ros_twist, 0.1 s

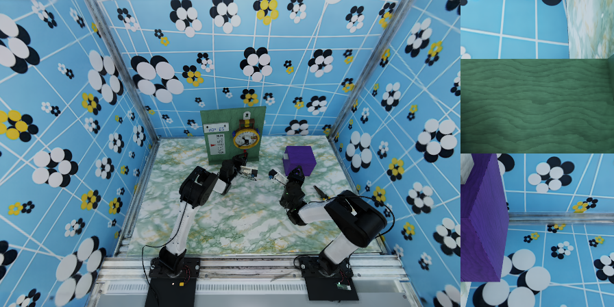R 363 -239 172, 88 -47 0, 0 -1 100, 28. L 521 -8 84, 82 -58 -5, -5 2 -100, 29. Camera -129 66 893, 64 1 -77, 0 -100 -2

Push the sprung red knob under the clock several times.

right_twist: {linear: {x: 0.000, y: 0.000, z: 0.000}, angular: {x: 0.00, y: 0.00, z: 0.00}}
right_gripper: {position: 0.029}
left_twist: {linear: {x: 0.000, y: 0.000, z: 0.000}, angular: {x: 0.00, y: 0.00, z: 0.00}}
left_gripper: {position: 0.028}
